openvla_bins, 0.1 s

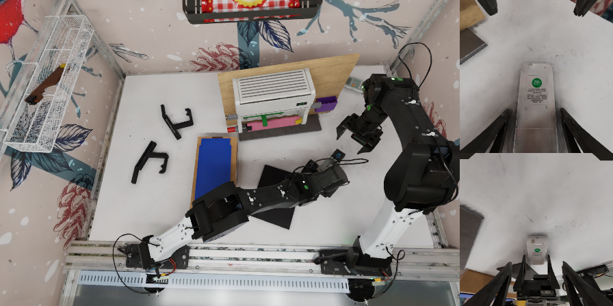R 389 -28 812, -7 52 85, 71 62 -32, 72. L 324 69 854, 54 -21 81, 73 59 -33, 73. Camera 853, -8 -39 -92

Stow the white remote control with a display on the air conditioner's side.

128 128 128 128 128 128 196 128 128 128 128 128 128 202
